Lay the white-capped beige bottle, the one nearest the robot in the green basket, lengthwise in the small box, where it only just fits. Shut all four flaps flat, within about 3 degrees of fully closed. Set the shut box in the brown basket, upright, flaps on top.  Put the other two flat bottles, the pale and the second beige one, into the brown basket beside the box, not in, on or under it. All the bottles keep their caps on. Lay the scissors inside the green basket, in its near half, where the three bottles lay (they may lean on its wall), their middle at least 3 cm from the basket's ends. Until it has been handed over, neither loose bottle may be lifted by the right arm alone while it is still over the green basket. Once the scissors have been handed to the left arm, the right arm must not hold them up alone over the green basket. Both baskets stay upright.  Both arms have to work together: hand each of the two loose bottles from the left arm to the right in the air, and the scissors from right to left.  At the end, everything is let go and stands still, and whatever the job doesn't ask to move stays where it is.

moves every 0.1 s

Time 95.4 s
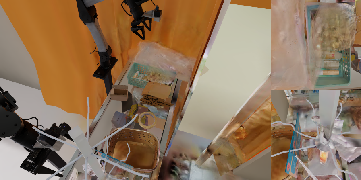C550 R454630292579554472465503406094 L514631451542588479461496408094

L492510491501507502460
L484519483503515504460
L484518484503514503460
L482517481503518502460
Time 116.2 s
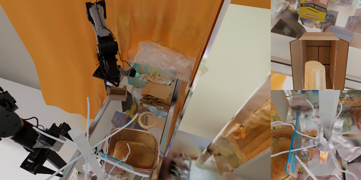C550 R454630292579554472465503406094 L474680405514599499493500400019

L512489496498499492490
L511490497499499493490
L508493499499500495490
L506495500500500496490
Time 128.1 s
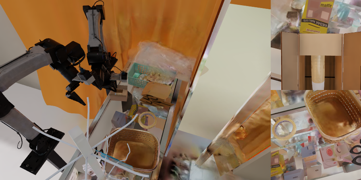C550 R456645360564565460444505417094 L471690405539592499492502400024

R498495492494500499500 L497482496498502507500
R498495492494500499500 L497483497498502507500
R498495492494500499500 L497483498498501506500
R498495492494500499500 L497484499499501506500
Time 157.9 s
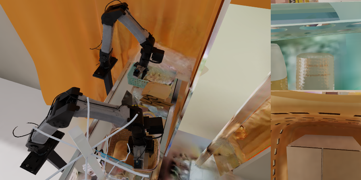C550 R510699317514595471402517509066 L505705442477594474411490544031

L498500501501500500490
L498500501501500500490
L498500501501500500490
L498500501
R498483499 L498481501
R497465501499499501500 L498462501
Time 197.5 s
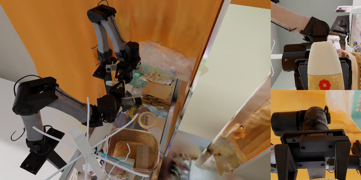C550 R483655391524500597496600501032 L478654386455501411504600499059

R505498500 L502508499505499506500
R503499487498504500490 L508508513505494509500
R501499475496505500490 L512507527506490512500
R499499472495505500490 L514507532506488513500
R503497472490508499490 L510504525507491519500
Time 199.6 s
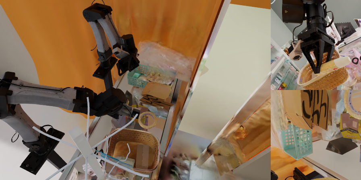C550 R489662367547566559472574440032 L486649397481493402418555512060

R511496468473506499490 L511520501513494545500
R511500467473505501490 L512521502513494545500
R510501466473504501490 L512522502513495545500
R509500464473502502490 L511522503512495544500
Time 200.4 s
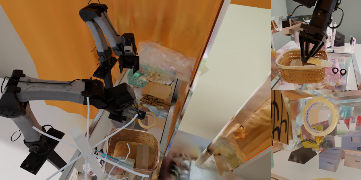C550 R493666354540587529467543416032 L488649398489494401401499511060

R506498456473497504490 L506519504508498542500
R506498455473496504490 L505520505507498542500
R505497455473495505490 L505521505507498542500
R504497455473495505490 L504521505506499542500
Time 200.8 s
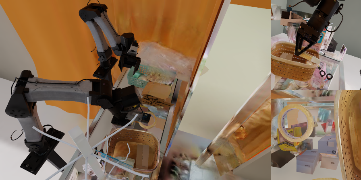C550 R494669345533593514470524408032 L488648399491494401405471511060

R505496455473495506490 L504521505506499542500
R504496456474495505490 L504521505505499540500
R503494459476495505490 L503520505505499537500
R501493462478496504490 L503519504505499533500
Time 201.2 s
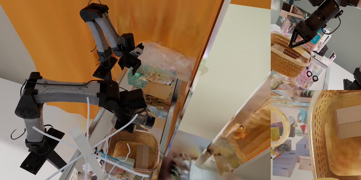C550 R496671337527596499474506404032 L489649400493492401417446510060

R501491470483497502490 L502518503504499526500
R501490473484498501490 L502519503504499523500
R502490474486498501490 L503519503504499522500
R503490474486498501490 L503519503505499521500
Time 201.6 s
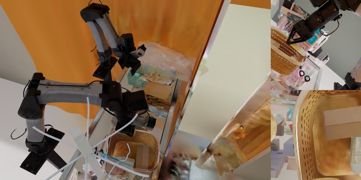C550 R496672333524597493478498403032 L489648400493491401424436511060

R504490474486499501490 L503518503505499521500
R503490474485499501490 L503519503505499521500
R503490474485499501490 L502519503505499521500
R502489477487499500490 L502519502504499518500
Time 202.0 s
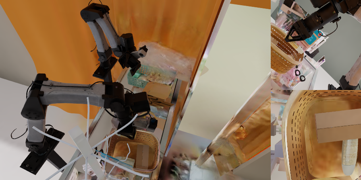C550 R496672330522597487480492402032 L489648401494491401430429511060

R502488480489500500490 L502519502504499515500
R502488482491500499490 L502519502504499513500
R502488483491501499490 L502519501505499512500
R501488483491501499490 L502519501505499512500
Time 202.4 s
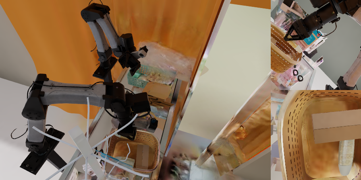C550 R496672329522597486481490402032 L489648401494490401432428512060

R501488484492501499490 L502519501505499511500
R502488484492501499490 L502519501505499511500
R502488485492501498490 L502519501505499511500
R502488485492501498490 L502519501505499511500
R502489485492501498490 L503519501505499511500
R502489485492501499490 L503518501505499511500
R502489485492501498490 L503514501504499509500
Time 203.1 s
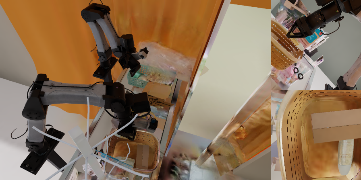C550 R496672329522597486480490402032 L489650401495492400435425510060

R502489485492501498490 L502511501503499507500
R502489485492501498490 L501510501502499506500
R502488485492501498490 L501509500502499506500
R502488485492501498490 L501508500502499506500
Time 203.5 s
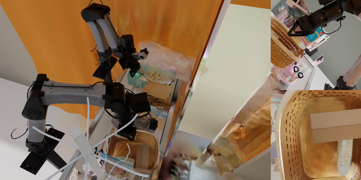C550 R496672329522596485480489403032 L489651401495492400436424509060

R502489486493501499490 L502507500502499505500
R502489487493501499490 L502507500502499505500
R502490488494501499490 L502507500502499505500
R501491488494500499490 L501507500502499505500
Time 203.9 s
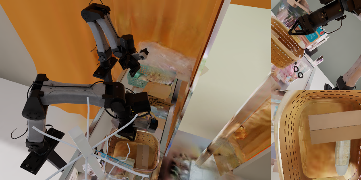C550 R497671328522596484480488403032 L489651401495492400437423509060

R501492489494500499490 L501507500502499505500
R501492489494501499490 L501506500501499504500
R501493489494501499490 L501505500501500503500
R501493489494501499490 L501505500501500503500
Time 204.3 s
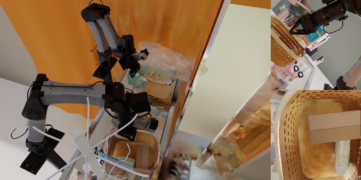C550 R497671328522596484481488403032 L489652401495493400438422508060

R501492489494501499490 L501504500
R501493489494501499490 L500503500
R501492489494501499490 L500503500
R501492489494501499490 L500503500
R501492489494501499490 L500503500
R501493489494501499490 L500503500
R501493489494501499490 L501503500
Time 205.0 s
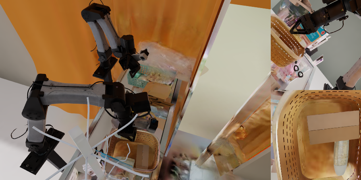C550 R497671328522596483480487403032 L489652401495493400438422508060

R501493490495501499490 L501503500
R501493492496501499490 L500503500
R501493492496500499490 L500502500
R501493493496500499490 L500502500
R501493493496500499490 L500502500
R499507488499502499490 L499502502501500507500
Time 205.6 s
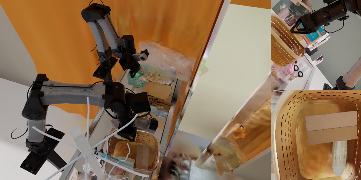C550 R497671327522596482480486403032 L489652401495493400439421508060

R498522484502503499490 L498503504501500514500
R498526484502503499490 L498502504501500515500
R499528487503502498490 L497501505501501518500
R506526492504501495490 L496499505500502520500
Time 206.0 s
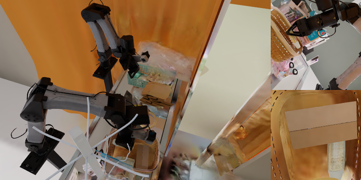C550 R494681322518597483477487404032 L489653402497494400449414507060

R506529495504500494490 L495499506501502523500
R507528498503500495490 L493499506501503524500
R508517498501500495490 L494498505500502518500
R510514498500500495490 L494499504500503518500
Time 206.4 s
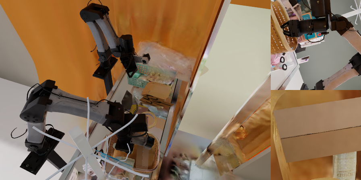C550 R494691322520597487476492403032 L489653404498493400471404507060

R508517498500499496490 L494500504500503517500
R504521498 L495498504500502515500
R502516498 L495499503500502511500
R503513498 L496498502500502506500
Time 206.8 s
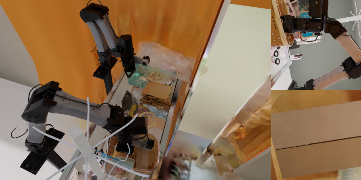C550 R494696322521597487476492403032 L488653404498493400485401507060

R504510498 L497498501
R503511498 L497498501
R501512498 L497498501
R501512498 L498497501
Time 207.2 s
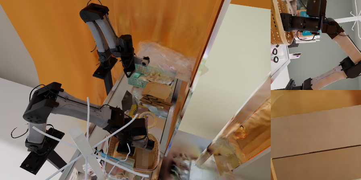C550 R495699322522597487476493403032 L488653405498493400488401507060

R501511498 L498498501
R501510498 L498498501
R500508498 L498497501
R500505498 L497497501
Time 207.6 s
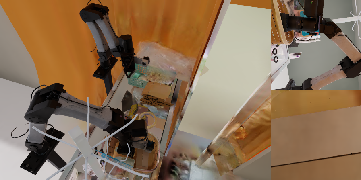C550 R495701322522597487476493403032 L488653405498493400489401507060

R500503498 L497498501
R500503498 L498498501
R499503498 L498498501
R499503498 L498498501
R499503498 L498498501
R498503498 L498498501
R498503498 L498498501
R499503498 L497498500
R499503498 L497498500
R499503498 L498498500
R499503498 L498498500
R499503498 L498498500
R499503498 L498498500
R499503498 L498498500
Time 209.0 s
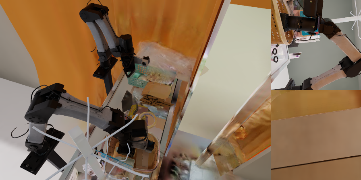C550 R496701322523597487476493403032 L488653405497493400488401507060

R499502498 L498498500
R499501498 L498498500
hold
hold
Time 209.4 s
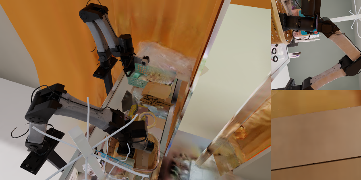C550 R495702322522597487477493403032 L487652405497493400487401507060

hold
hold
R500499499499501500518
R500499499499501500518
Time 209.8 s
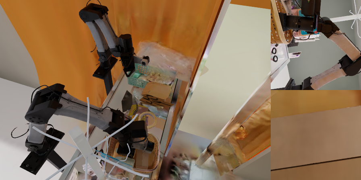C550 R495702322522597487477493403042 L487652405497493400487401507060

R500499499499501500514
hold
hold
hold
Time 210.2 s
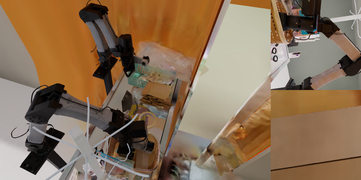C550 R495702321522597487477492403049 L487652405497493400488401507060

R500478504497499500500
R500458509496497500500
R501439512494497500500
R502425517494496498500
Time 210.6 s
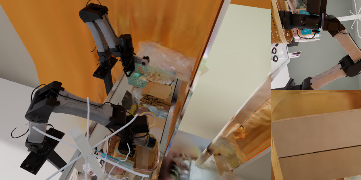C550 R496697322521597484478489403049 L487652405497493400488401507060

R491422520494493498500
R479426520494491499500
R463448519495488501500
R455466519497484501500
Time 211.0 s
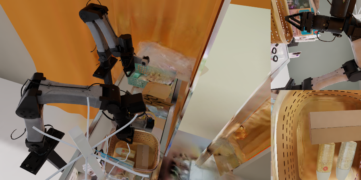C550 R493675329527594481487484402049 L487652405497493400488401507060

R454481517498483501500
R454490517499482501500
R458491520500481500500
R463492521501481498500
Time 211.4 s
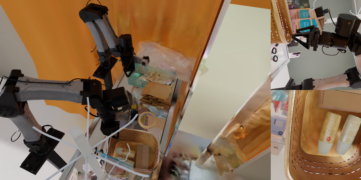C550 R479673332526595482501481402049 L487652405497493400488401507060

R464491523502480497500
R464491524504479496500
R466492523504480496500
R464496519505478496500
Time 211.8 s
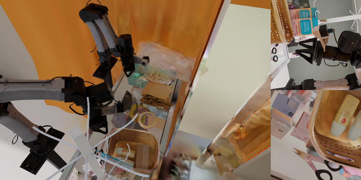C550 R465672338530595488521481404049 L487652405497493400488401507060

R463500516506476497500
R472501512505480498500
R477506504507479497500
R479513496509476497500
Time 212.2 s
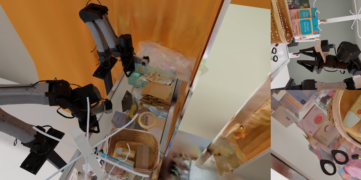C550 R455675338532595497538484409049 L487652405497493400488401507060

R479521485511475498500
R486518482511476497500
R494514489512476495500
R500507501509479494500
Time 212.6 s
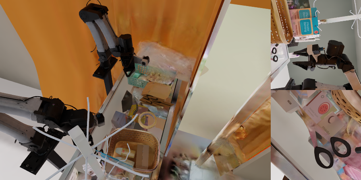C550 R448683327529595508550492414049 L487652405497493400488401507060

R501504504509480493500
R501502504508482493500
R499503499508485495500
R499504500507487496500
